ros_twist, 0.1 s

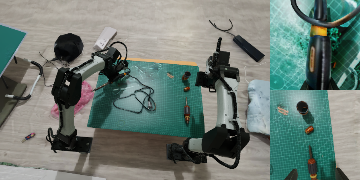R 316 -350 216, 39 -5 -92, -13 -99 0, 54. L 399 123 50, 16 -16 -97, -75 -66 -1, 25. Camera -133 -30 942, 46 2 -89, 8 -100 2

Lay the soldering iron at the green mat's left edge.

right_twist: {linear: {x: 0.000, y: 0.000, z: 0.000}, angular: {x: 0.00, y: 0.00, z: 0.00}}
right_gripper: {position: 0.054}
left_twist: {linear: {x: -0.016, y: 0.056, z: 0.000}, angular: {x: -0.03, y: 0.01, z: -0.90}}
left_gripper: {position: 0.000}
